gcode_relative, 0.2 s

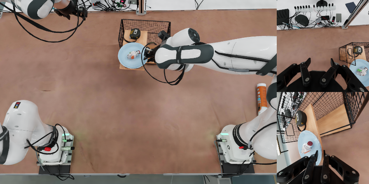R 432 -21 188, 20 51 -84, -30 -78 -54, 24. L 585 352 355, 34 -3 -94, -8 -100 0, 80. Camera -89 22 1038, 35 1 -94, -1 -100 -1

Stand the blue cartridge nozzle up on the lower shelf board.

T1 G91 G1 X-0.7 Y-1.4 Z1.6 A0.0 B0.0 C0.0 S24.3
